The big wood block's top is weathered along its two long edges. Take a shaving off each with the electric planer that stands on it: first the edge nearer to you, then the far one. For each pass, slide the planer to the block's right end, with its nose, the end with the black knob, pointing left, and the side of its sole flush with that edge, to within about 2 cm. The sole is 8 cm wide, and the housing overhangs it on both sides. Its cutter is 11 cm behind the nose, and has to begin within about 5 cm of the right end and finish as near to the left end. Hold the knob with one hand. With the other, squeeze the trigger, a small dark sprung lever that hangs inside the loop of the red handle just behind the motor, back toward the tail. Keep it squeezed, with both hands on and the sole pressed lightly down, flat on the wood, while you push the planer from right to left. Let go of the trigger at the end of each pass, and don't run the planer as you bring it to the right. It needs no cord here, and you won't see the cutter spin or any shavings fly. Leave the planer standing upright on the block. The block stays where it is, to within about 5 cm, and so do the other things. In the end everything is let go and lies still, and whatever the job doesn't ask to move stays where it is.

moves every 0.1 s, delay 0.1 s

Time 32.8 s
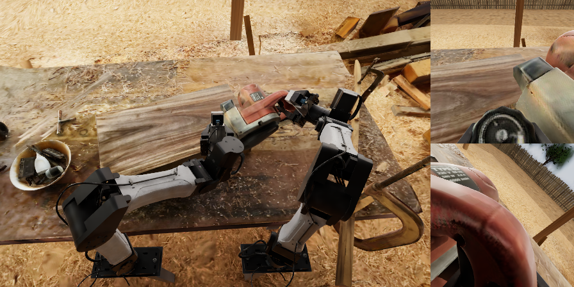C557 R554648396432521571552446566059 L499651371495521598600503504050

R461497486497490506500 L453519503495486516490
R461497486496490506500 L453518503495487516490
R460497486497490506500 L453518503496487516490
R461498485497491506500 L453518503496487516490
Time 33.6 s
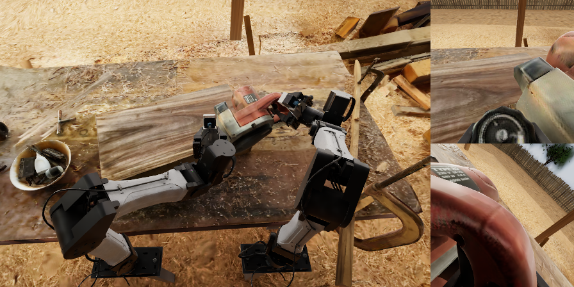C557 R548648393432521570552446566059 L494651369494521598600503505050

R462498486497490506500 L454516503496487515490
R462498485497490506500 L454516503496487515490
R463498485497491506500 L454515503496486515490
R463498485497491506500 L454515503496486515490
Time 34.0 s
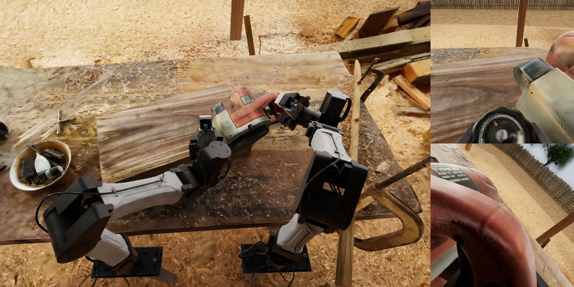C557 R546648392432521570551446567059 L491651368494521598600502505050

R462498485497491506500 L454515503496486515490
R462498485497490506500 L454514503496486515490
R462498485497490505500 L454514503496486515490
R463498485497490505500 L454513503496486515490
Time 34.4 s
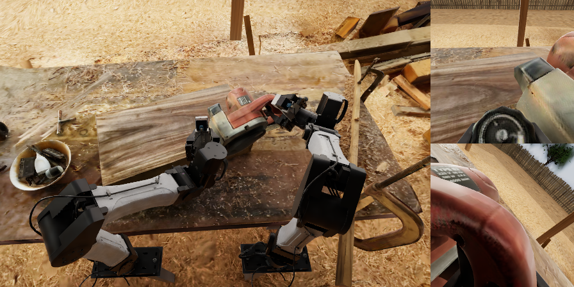C557 R543648391432521570552446567059 L488651367494521597600502506050

R462498485497490505500 L454513503496486514490
R462498484498490505500 L454513502496487514490
R463498484498490505500 L454513502497487514490
R463498484498490505500 L454512502497487514490
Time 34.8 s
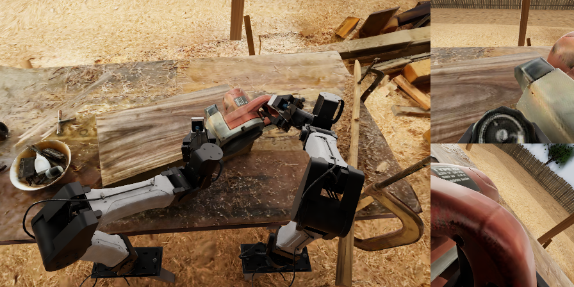C557 R540648390432522570551446567059 L485651366493522597600502506050

R463498485498490505500 L455512503497486514490
R464498485498491505500 L455512503497486514490
R464498484498491505500 L455511503497486514490
R464498484498490505500 L454511502496486514490
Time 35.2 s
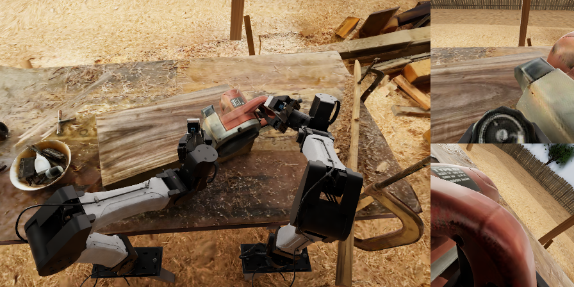C557 R538647389432522570551447567059 L483651365493521598600502506050

R464498484498490505500 L455511502496487514490
R464498484498490505500 L455511502496487513490
R464498484499490505500 L455511502497487513490
R464499484499490505500 L455511501497486513490
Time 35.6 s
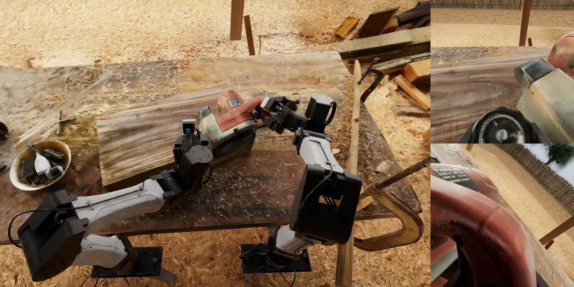C557 R535647388432522570551447567059 L480651364494522597600502506050

R464499484499490505500 L456510501497486513490
R465499484498490504500 L456511501497486513490
R465499484498491504500 L456511501497486513490
R465499484498491504500 L456511501496487513490
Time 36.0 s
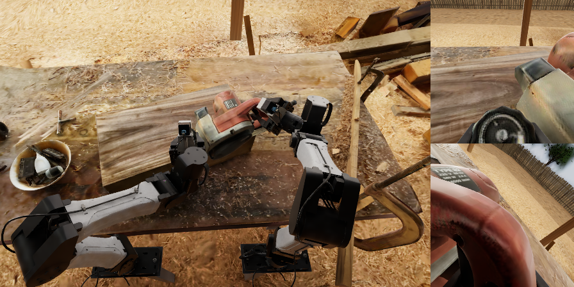C557 R532647387431522569551447567058 L477651363493521597600502506050

R477499488499494503500 L470508502497490511490
R487499492499496502500 L482506503497493509490
R493499494500497502500 L490504504498495507490
R493498495500498502500 L490504505498496507490
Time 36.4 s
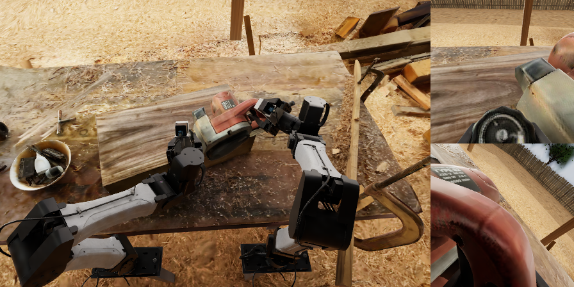C557 R531647387432522570551447567058 L475651363493521597600502507050

R497498496500499501500 L496502505498497506490
R501498497500500501500 L499501505499498505490
R503498498500501501500 L502501505499499504490
R506498499500502501500 L503501506499500504490
R508498500 L506500506499501504490
R510498501501503500500 L509499506499503503490
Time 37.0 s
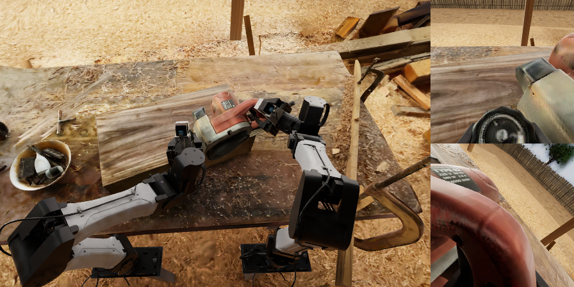C557 R531647387432522570551447567058 L475651363492521597600502507050

R510498502501504500500 L512499507499504502490
R512498502501504500500 L514498507499504502490
R512498502501504500500 L514498507499504502490
R512498502501504500500 L514497507499504502490
R512498502501504500500 L513496507500504501490
R512498502501504500500 L513496506500504501490
R511498502501504500500 L513496506500504501490
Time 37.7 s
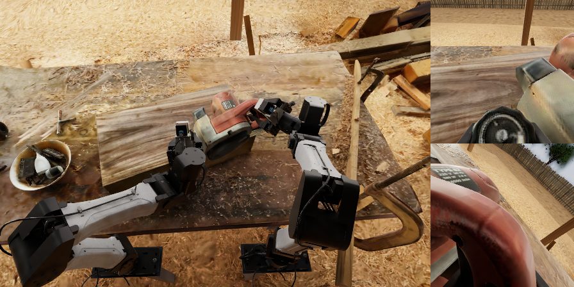C557 R531647387432522570551447568058 L476651363492522597600502508050

R510498502501504500500 L513497507500504501490
R510498502501504500500 L513497507500504502490
R510499502501504500500 L512497507500504502490
R510499502500504500500 L512496507500504501490
R510499502500504500500 L512497507500504501490
R508499502500504500500 L512498507500504502490
R508499503500504500500 L511498507500504502490
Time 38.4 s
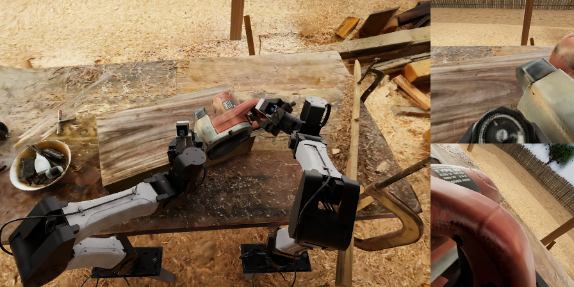C557 R531647387432522570552447567058 L476651363493522597600502507050

R508499503500504500500 L511498506500504502490
R508499503500504500500 L511498506500504502490
R508499502500504500500 L511498507500504502490
R507499502500504500500 L511498507500504502490
R507499503500504500500 L511498506500504502490
R507499503500504500500 L511498506500504502490
R507499503500503500500 L511498506500504502490
R506499503500503500500 L510498506500504502490
R506499503500503500500 L510498506499504502490
R505499503500503499500 L509498506499503502490
R504499503500503499500 L509498506499503502490
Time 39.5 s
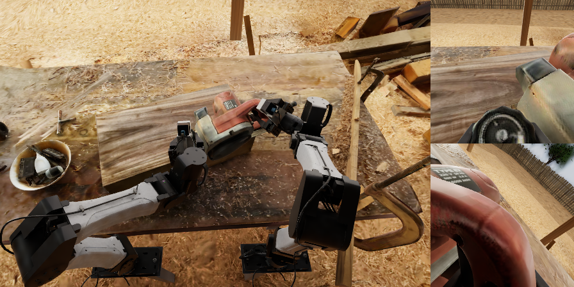C557 R532647386432522570552447567058 L477651363493522597600502506050

R501499503 L507498505500503502490
R500499502 L505498504500503502490
R499499502 L505498504
R499499502 L505498504
R499499502 L505498504
R499499502 L505498504
R499499502 L505498504
R499499502 L505498504
R499499502 L505498504
R499499502 L505498504
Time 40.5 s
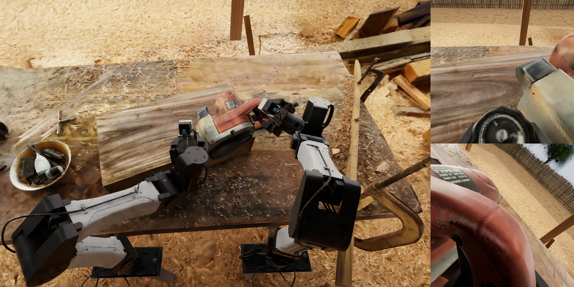C557 R533647386433522570553448567059 L478651363494522597600502506050

R500499502 L505498504
R501499502 L505498504
R491504497499497501500 L490503502499497505490
R481509492496493503500 L475508500498492509490
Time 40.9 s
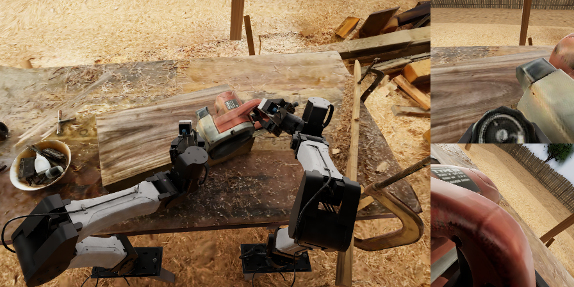C557 R533647386433522571553448567059 L478651363494522597600502506050

R476513489495491504500 L467510499498489511490
R475515487494490505500 L466511498498488512490
R473518486493488505500 L464512498497487513490
R471518485493487505500 L461512498497486513490
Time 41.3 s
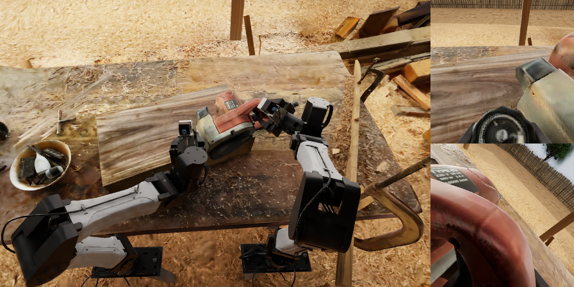C557 R533647387434523572554449566059 L478651363494522597600502506050

R468518483493485506500 L458513498497484514490
R466518482493485505500 L456513497497485514490
R463518481493485505500 L453513496497485514490
R461518481493485505500 L451513495497485513490
R461519480493485505500 L450513494497484513490
R461519480493485505500 L450513493497484513490
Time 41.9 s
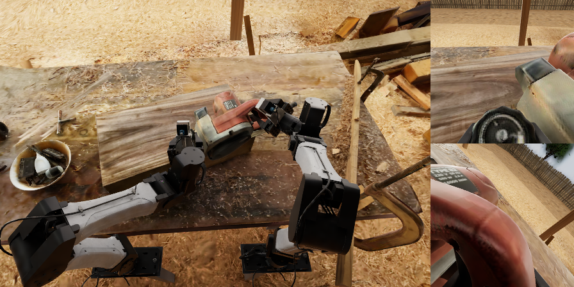C557 R532647386435523572555449566059 L476651363495521598600502505050

R461519479493485505500 L450513493497484513490
R461519478493485505500 L450513493497484513490
R461519478493485505500 L450513493496484513490
R462519478493484504500 L451513492496484513490
